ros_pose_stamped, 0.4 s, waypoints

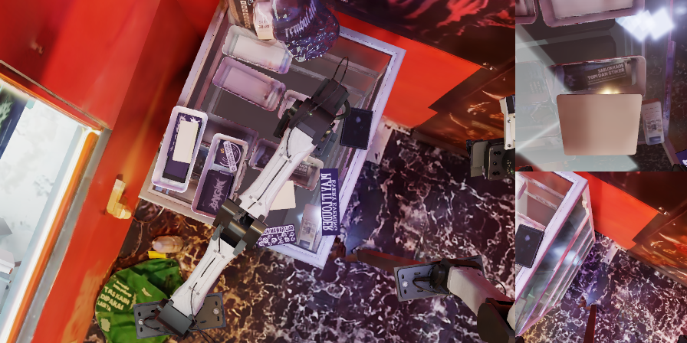R 276 -358 318, 49 -1 -87, 0 -100 1, 92. L 366 -35 58, 0 0 -100, -58 -81 1, 83. Camera 188 96 1333, 9 -1 -100, -14 -99 0
right_pose: {position: {x: 0.2755, y: -0.3582, z: 0.3182}, orientation: {x: 0.967, y: 0.003, z: 0.253, w: 0.007}}
right_gripper: {position: 0.0922}
left_pose: {position: {x: 0.3662, y: -0.0346, z: 0.0578}, orientation: {x: 0.952, y: -0.306, z: 0.000, w: 0.003}}
left_gripper: {position: 0.0827}

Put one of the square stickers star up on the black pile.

left_pose: {position: {x: 0.3648, y: -0.0301, z: 0.0095}, orientation: {x: 0.952, y: -0.306, z: -0.012, w: -0.005}}
left_gripper: {position: 0.0840}
